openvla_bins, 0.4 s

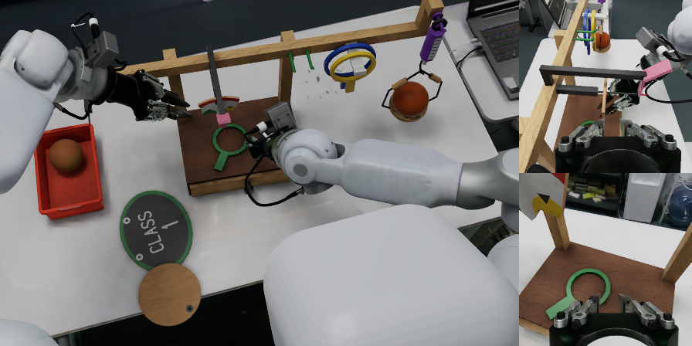R -12 -79 1367, -33 -18 93, 86 -46 21, 26. L -134 -116 1184, 69 18 70, 26 85 -47, 23. Camera 1314, 0 -44 -90

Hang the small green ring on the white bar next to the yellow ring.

128 129 129 127 128 129 74 128 120 129 129 133 137 62
